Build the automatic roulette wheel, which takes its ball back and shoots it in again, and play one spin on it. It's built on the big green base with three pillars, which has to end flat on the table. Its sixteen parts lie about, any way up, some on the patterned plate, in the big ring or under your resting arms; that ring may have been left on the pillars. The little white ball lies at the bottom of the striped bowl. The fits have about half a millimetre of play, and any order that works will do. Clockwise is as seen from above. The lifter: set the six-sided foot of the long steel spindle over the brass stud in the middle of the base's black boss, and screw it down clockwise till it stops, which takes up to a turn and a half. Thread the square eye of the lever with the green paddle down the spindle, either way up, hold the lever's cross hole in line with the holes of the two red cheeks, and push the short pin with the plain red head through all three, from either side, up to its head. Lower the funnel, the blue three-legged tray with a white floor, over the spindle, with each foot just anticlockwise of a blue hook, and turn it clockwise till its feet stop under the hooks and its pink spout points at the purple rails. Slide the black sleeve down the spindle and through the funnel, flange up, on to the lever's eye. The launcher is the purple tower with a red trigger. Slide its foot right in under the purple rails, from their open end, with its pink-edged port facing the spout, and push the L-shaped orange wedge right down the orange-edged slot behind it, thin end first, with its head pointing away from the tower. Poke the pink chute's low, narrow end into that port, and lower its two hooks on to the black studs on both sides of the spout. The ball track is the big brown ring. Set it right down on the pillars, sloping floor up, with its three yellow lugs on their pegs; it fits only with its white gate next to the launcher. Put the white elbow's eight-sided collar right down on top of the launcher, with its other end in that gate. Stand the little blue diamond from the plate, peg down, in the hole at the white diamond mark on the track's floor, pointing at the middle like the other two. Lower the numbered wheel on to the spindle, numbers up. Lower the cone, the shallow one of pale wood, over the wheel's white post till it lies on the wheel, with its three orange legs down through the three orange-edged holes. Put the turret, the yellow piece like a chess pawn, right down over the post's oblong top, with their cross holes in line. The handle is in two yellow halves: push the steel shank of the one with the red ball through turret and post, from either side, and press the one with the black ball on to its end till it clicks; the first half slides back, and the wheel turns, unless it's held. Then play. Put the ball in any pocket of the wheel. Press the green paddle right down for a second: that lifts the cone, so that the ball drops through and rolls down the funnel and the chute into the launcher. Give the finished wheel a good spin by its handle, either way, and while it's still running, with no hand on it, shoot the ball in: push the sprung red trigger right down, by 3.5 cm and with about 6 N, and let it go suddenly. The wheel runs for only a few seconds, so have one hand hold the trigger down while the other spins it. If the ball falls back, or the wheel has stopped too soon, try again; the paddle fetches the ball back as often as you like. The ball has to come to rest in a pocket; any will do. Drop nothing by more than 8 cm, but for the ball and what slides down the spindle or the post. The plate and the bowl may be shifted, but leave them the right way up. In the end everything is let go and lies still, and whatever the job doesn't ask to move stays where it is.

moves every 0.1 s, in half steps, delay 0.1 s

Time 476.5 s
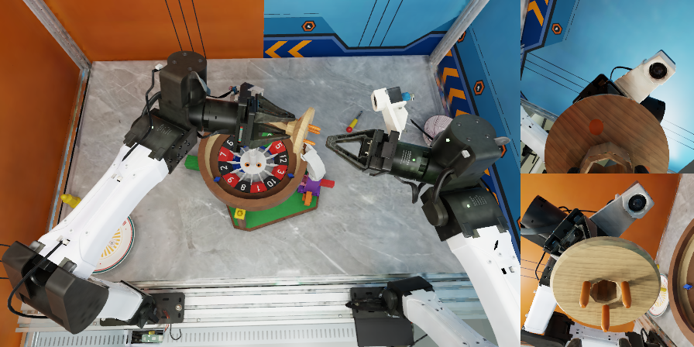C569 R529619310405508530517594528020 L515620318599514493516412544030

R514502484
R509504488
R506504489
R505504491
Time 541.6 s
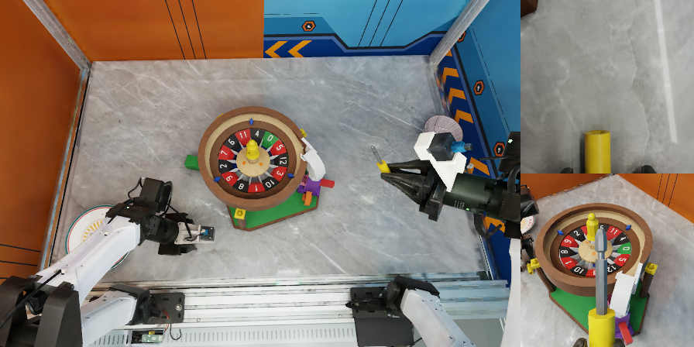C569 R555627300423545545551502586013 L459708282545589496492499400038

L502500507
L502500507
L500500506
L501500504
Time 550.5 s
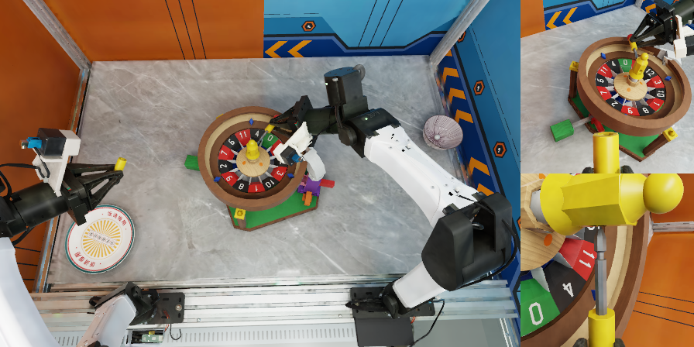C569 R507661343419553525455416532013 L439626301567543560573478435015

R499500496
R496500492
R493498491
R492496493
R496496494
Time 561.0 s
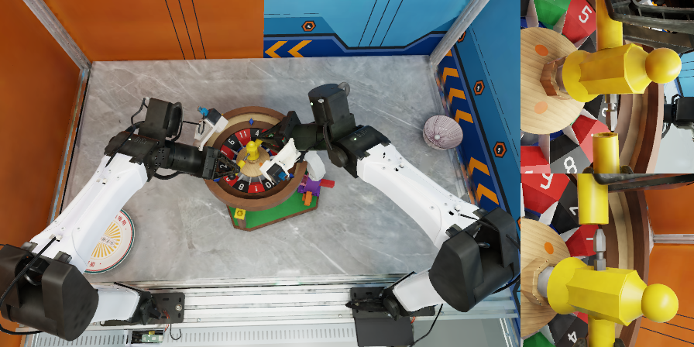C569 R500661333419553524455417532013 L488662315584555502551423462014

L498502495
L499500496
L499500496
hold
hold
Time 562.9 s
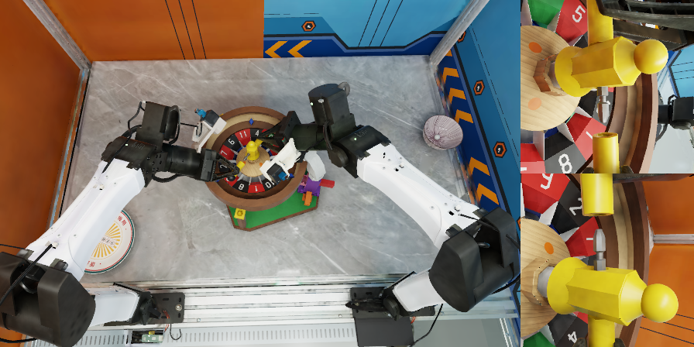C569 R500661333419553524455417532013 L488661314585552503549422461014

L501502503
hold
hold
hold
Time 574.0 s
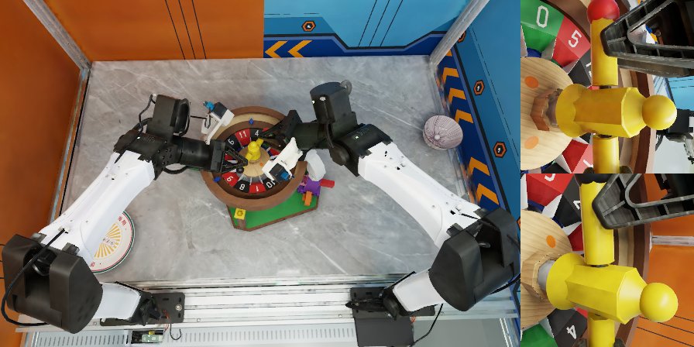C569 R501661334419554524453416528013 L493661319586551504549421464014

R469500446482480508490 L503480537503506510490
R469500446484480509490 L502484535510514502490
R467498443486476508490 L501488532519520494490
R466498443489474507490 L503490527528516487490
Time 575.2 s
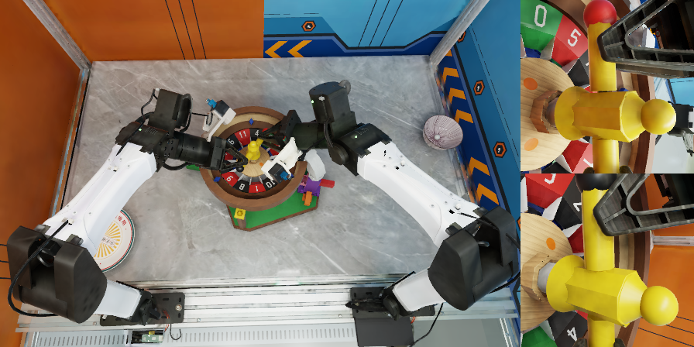C569 R500661333419554524453417530013 L493661319585552500549421463014

R472500447486480508490 L506486530520498499490
R472498447486480510490 L506486530520498499490
R472500447486480508490 L506486530520498499490
R472500447486480508490 L506486530520498499490
R472500447486480508490 L506486530520498499490
R477500458489484507514 L504488525515498499514
R483498466492486505514 L504490518513500498514
R486498474492490504512 L503492516511500500512
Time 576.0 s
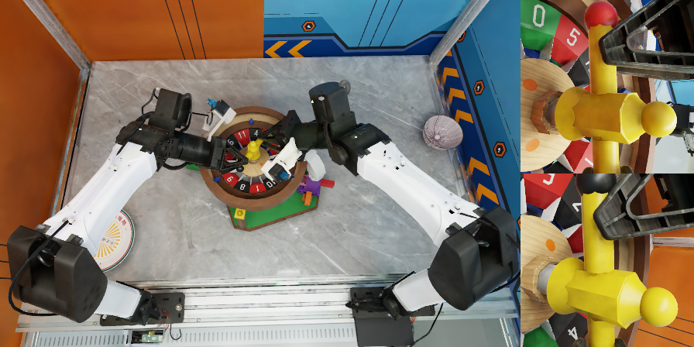C569 R499660332418553521453416529020 L493661320585552501549421462020

R507504505499504497500 L499498502503500499500
R509502510501504498500 L498504493496500501500
R512502515503506497500 L497506490
R514502520504508495500 L497508486493500502500
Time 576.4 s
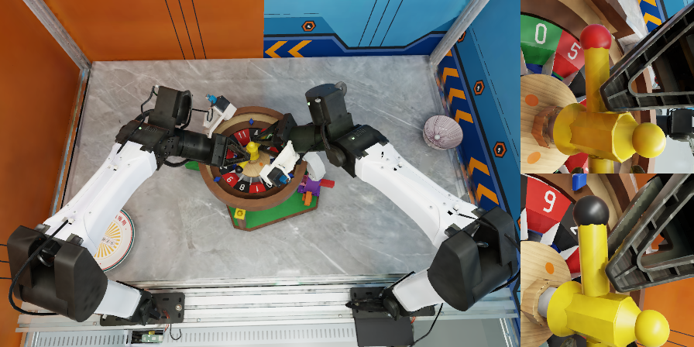C569 R498660330417552518454416529026 L494660322585552503549422460026

R517504523506510496500 L497510484491500501500
R515504523506510496500 L497510484491500501500
R515506523506510496500 L495508485491500501500
R515506523506510496500 L495508485493502502500
R515506523506510496500 L495508485493502502500
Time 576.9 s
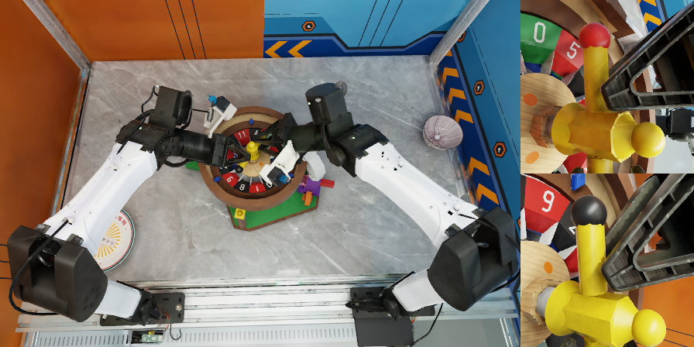C569 R498660330417552518454416529026 L494660321585552502549422461026

R515506523506510496500 L496508488494502500500
R515506523506510496500 L497506490
R516506521506510496500 L498504493
R512506519504508495500 L500502494
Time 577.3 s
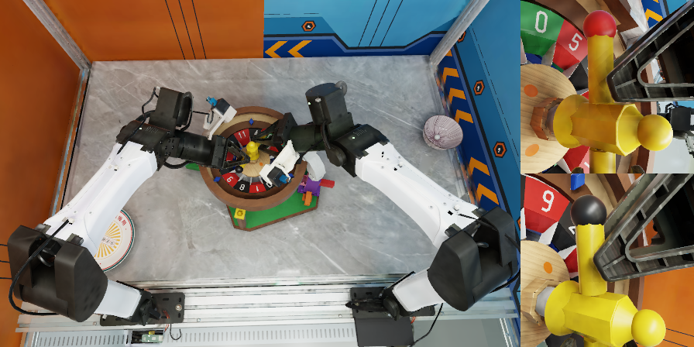C569 R498660330417552518454416529026 L493661320585553501549421463026

R512506515504508495500 L501500496
R510506512503506497500 L501498496
R507504509
R505504504
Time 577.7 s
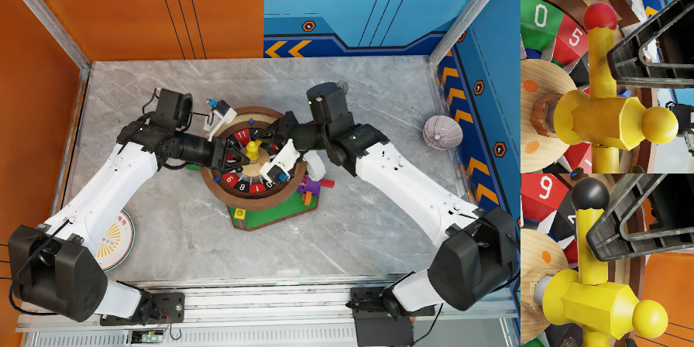C569 R499660332418553521454416529026 L493661319585553500549421463026

R503504499
R501504496
R501504496
R501504496
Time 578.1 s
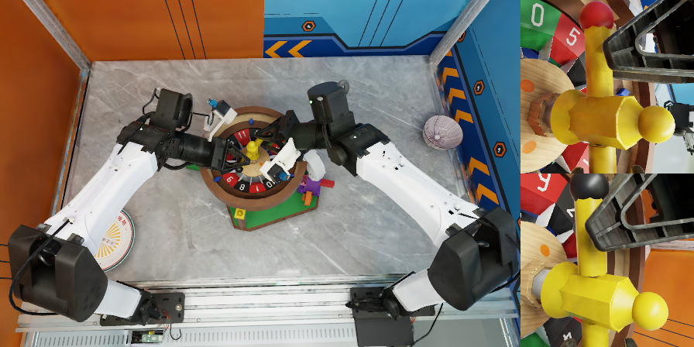C569 R499660333418553523454416528026 L494661319585552500548421463026

R501504496
hold
hold
hold
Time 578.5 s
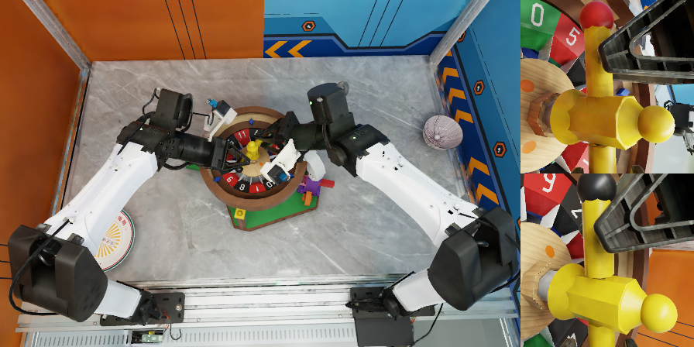C569 R499661332418553522453416529026 L494661319585552500548421463026

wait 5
R507492498 L491494501
R517488495 L482490502
R540474500499504497500 L457474501504498499500
R561464503497506497500 L433458503509496499500
R587456523491514490500 L405434504524492498500
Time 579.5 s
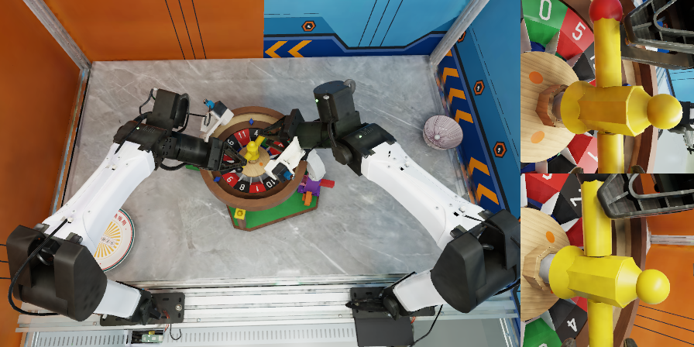C569 R503659334419553525454416529026 L490661319585553500549421464026

R604450542488522487500 L392414499537492499500
R615456559485530484506 L383404487547492500500
R620476561480534480506 L382404478552492502500
R622520562471540475500 L387412465555492507500
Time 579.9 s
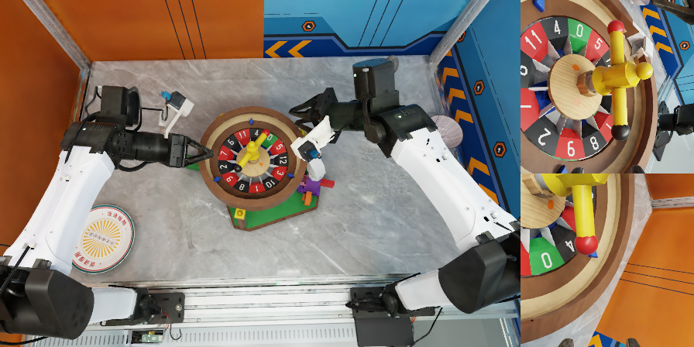C569 R521649343426556536455418536030 L472650320584551516553427455026

R622554568463544472500 L391418456556492510500
R625582565460546470500 L399422444557492514500
R630586563460548470500 L404424435557490519500
R636580554462550471500 L419430426558490523500
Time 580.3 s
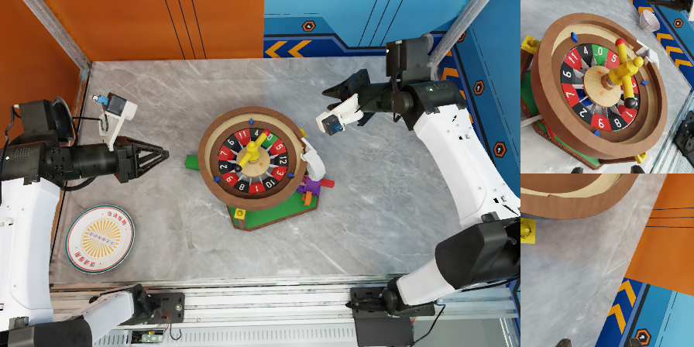C569 R541652355441568544457428555032 L452638314579548539561446443026

R640572549465550472500 L431432421556490527500
R644570538465550472500 L454446432545494523500
R647572530463550472500 L474460448534496519500
R649574518463550474500 L492478469517502511500
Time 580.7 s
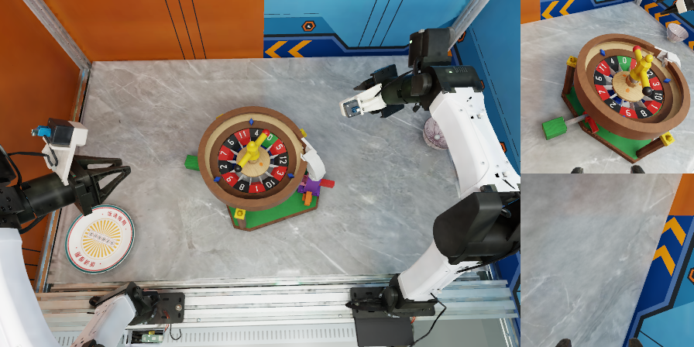C569 R563661364462580546465441573032 L440629304568545558573472437026

R650574508461550473500 L499488485509504503500
R651574493460548475500 L500492494
R652572487460548475500 L498490499
R652572475458546476500 L498490499
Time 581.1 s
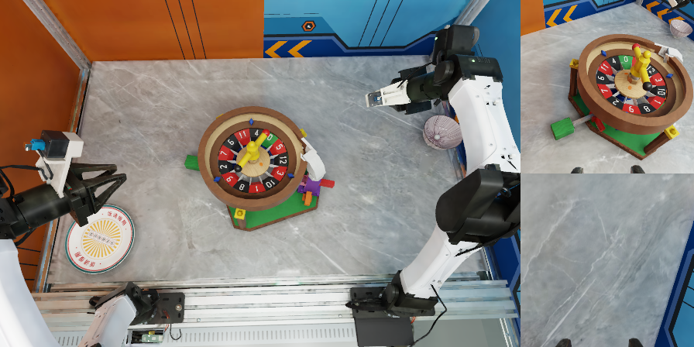C569 R587669368483589542479455587032 L439628301567544560573479435026

R652572464458546476500 L499490502
R649570452455546477500 L499492502
R647568441455544477500 L500494500
R626568440458538480500
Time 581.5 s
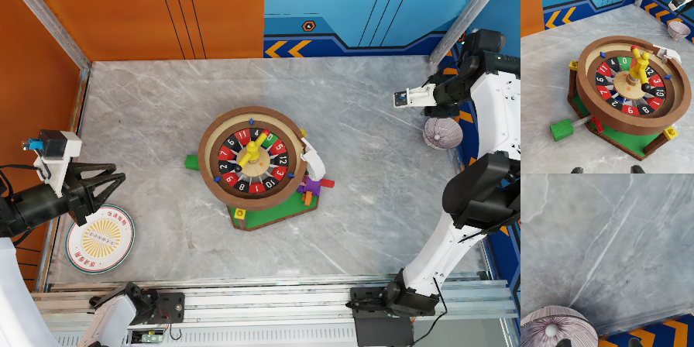C569 R612677365502595530497470595032 L439627301567543560572479434026

R607570439459532483500
R570572453468522488500
R543574471475514493500
R519564482482506496500
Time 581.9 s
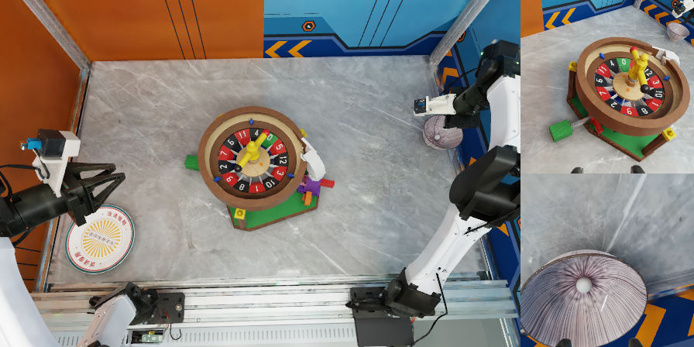C569 R629685359513598517510481598032 L439626301567543560572478435026

R510562484484504498500
R502556484483502500500
R501546485485502501500
R499540485485502501500
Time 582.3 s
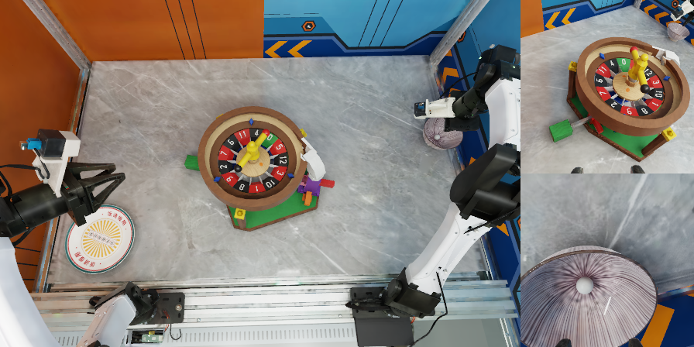C569 R630688359514598517511482598032 L439626301567543560572478435026

R498540482483502500500
R497540480482502502500
R497540480482502502500
R496534482485502501500
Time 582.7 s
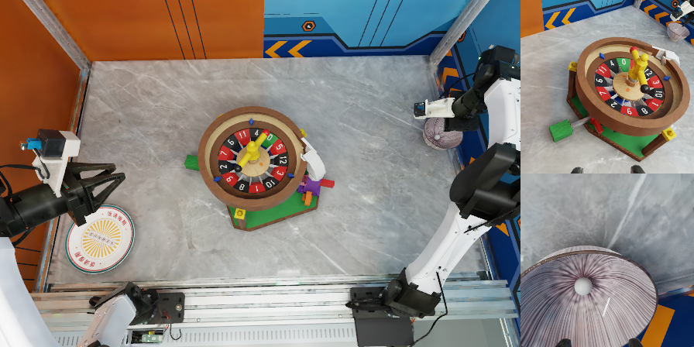C569 R631690359515598515512483598032 L439626301567543560572478435026

R497520486489500500500
R497504490
R498498493
R499498496
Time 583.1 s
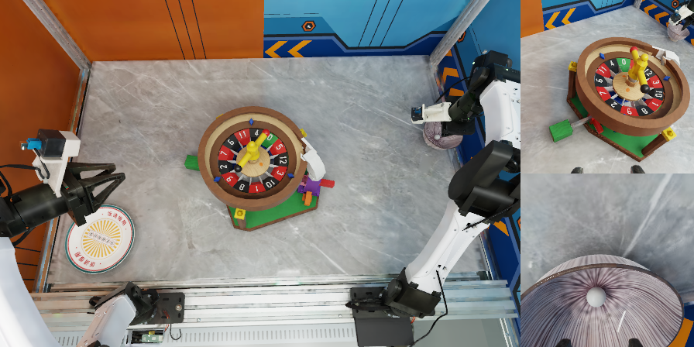C569 R631693358515598510513488598032 L439626301567543560572478435026

hold
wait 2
R499504502
R502508501
R504520501
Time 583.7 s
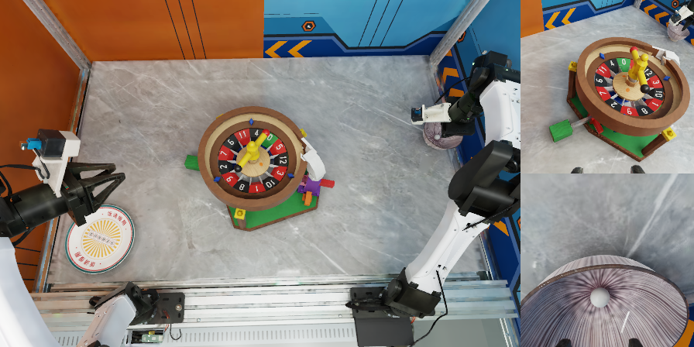C569 R631694357514599509513489599032 L439626301567543560572478435026

R508526503
R508530507
R509530510
R513530511
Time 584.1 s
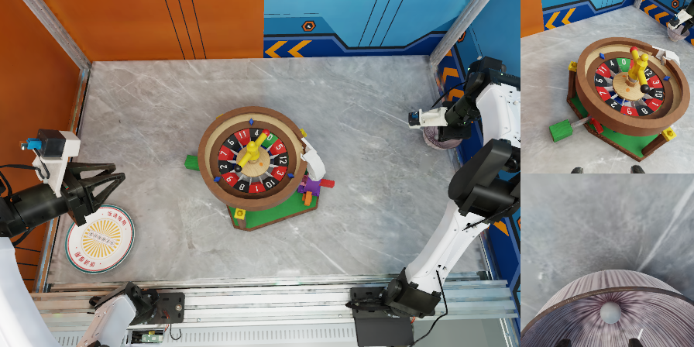C569 R631697356514599507513491599032 L439626301567543560572478435026

R513530511
R513526511
R511528510
R510528508
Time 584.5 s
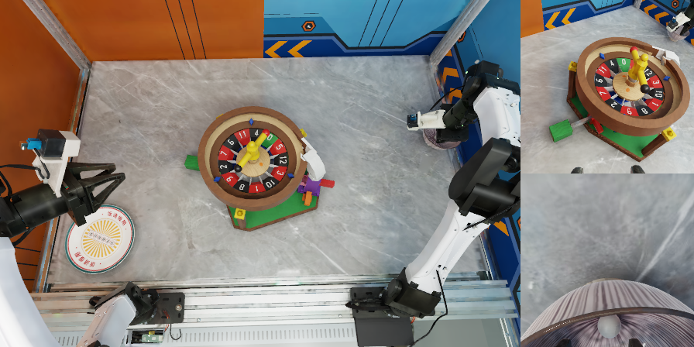C569 R631701356514599509513490599032 L439626301567543560572478435026

R510530508
R510528508
R510522508
R508516507
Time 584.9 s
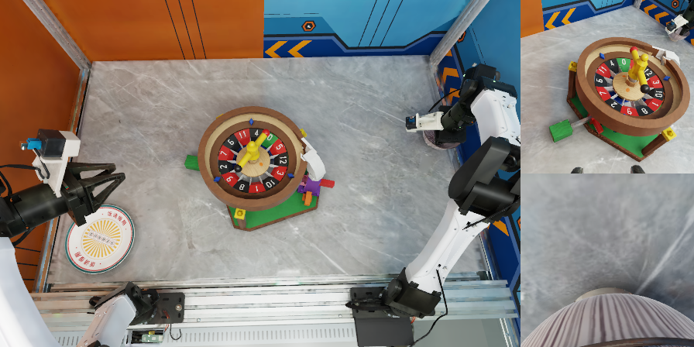C569 R632703357514599509513489599032 L439626301567543560572478435026

R507512505
R507512505
R505512504
R506512502
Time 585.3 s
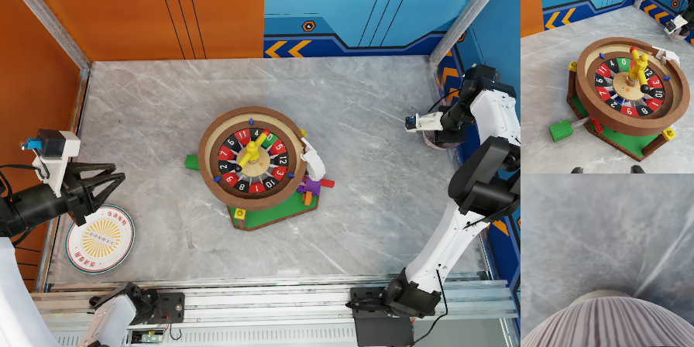C569 R632704357515598509513489599032 L439626301567543560572478435026

R504510501
R504506501
hold
hold
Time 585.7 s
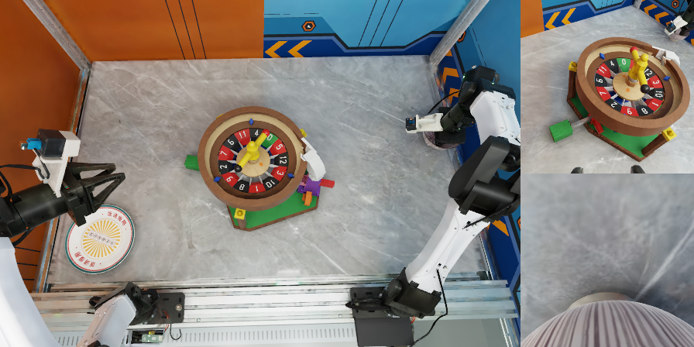C569 R633705357515598509512489599032 L439626301567543560572478435026

R499500502501502503468
R499500502501502503468
R499500502501502503486
R497498501502502501486
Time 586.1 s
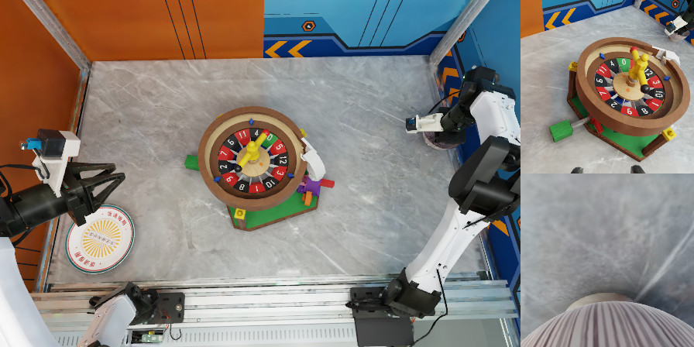C569 R633705357515598509512489599015 L439626301567543560572478435026

R497498501500502500486
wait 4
R499488502
R498476499
R499450502
R499424502
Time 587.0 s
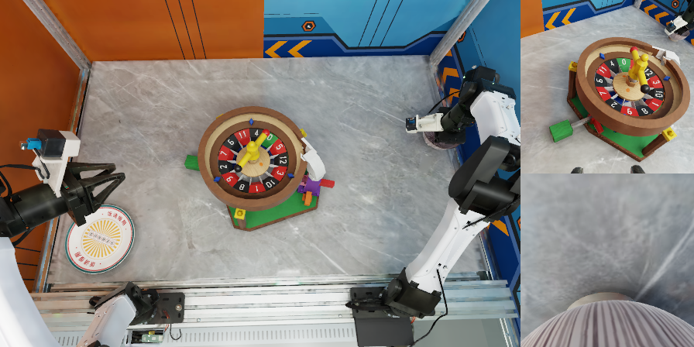C569 R633705357514599509513489599015 L439626301567543560572478435026

R481398499502498501490
R463388491501498503490
R431378473502496505490
R402360464506496506490
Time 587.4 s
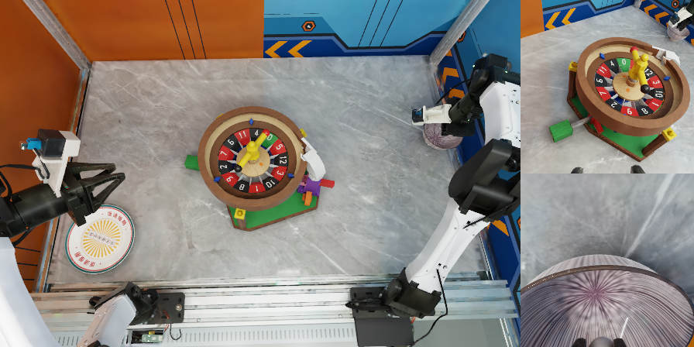C569 R632695357514599509513489599015 L439626301567543560572478435026

R380340456510494508490
R373334445512494509490
R369354433509496512490
R370378425506498513490
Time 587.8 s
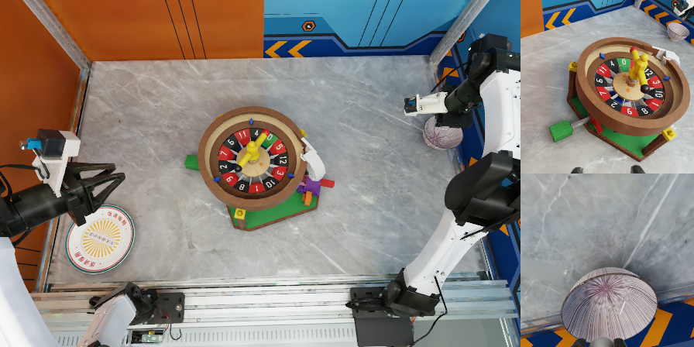C569 R615675354511598514510485598015 L439626301567543560572478435026

R359402431505498517490
R351414441506496517490
R343426451508496520490
R340434454508498520490
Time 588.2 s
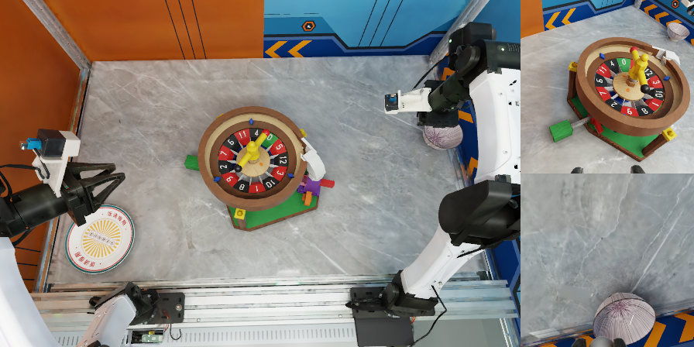C569 R593661346504599516507484598015 L439626301567543560572478435026

R342440449507498522490
R344442443506500524490
R351440431506500525490
R355438424505500527490
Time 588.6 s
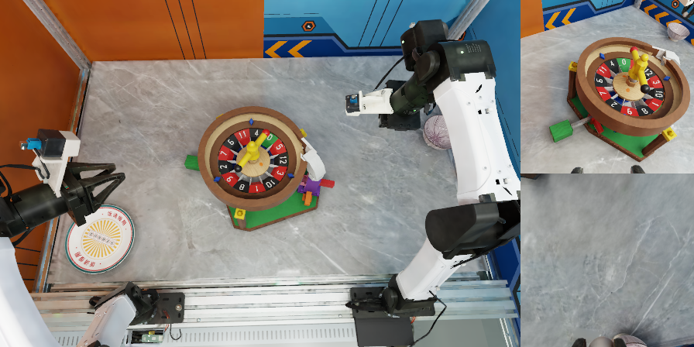C569 R567655341494598518503482598015 L439626301567543560572478435026

R360438411501498526490
R363440403500498528490
R369448397496498528490
R372456396494498528490
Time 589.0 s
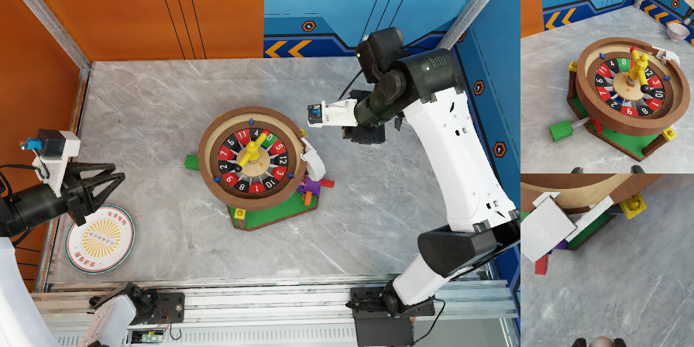C569 R544649329483597517501483599015 L439626301567543560572478435026

R377484412489498526490
R376512431485498524490
R381550463484498522490
R381574488484498520490
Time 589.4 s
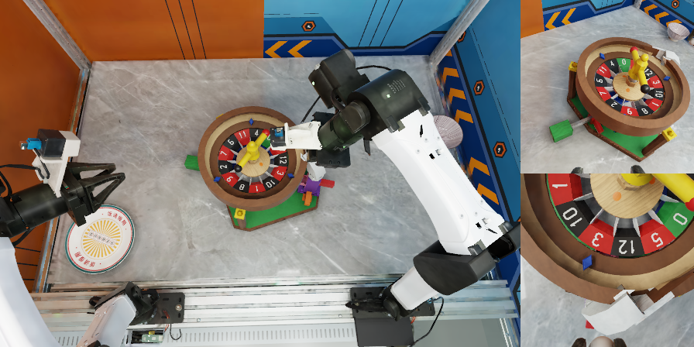C569 R524650316474596508497491600015 L439626301567543560572478435026

R392592505485500518490
R402596511488500515490
R424576511496500516490
R437554509503500516490
